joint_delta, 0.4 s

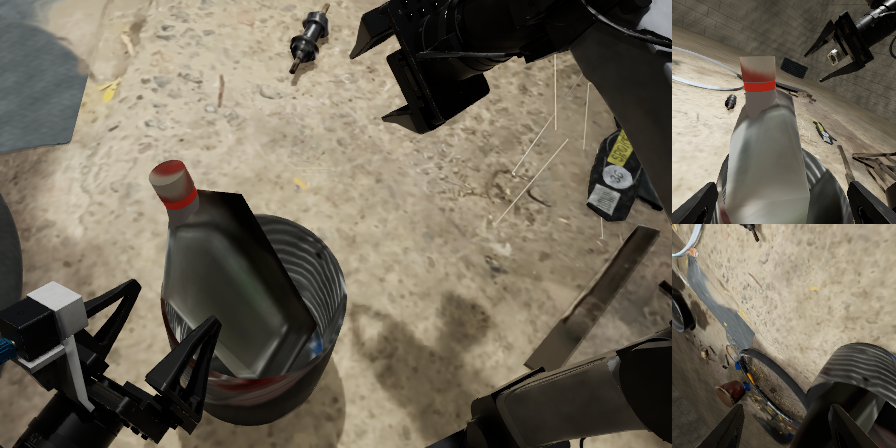R joints 2 82 100 -77 -11 78, 322 -263 318, 49 22 -84, -82 -23 -53, 62. L joints -60 79 21 61 -6 -22, 210 -23 229, 59 -81 5, -76 -53 38, 94. Camera 0 -9 717, 42 -32 -85, -41 -90 14

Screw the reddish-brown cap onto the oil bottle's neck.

R500500500500500500499 L493375462390484502501
